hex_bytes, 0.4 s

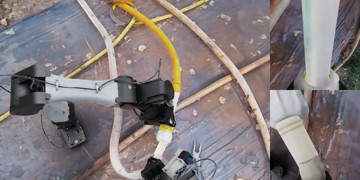R 59 870 16, -14 83 54, 59 51 -62, 25. L 108 872 143, 56 77 -33, 77 -62 -14, 46. Camera 1003, 0 96 29, 100 0 0

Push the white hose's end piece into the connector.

7F080384A800800800FFF80080080080280B800FEE
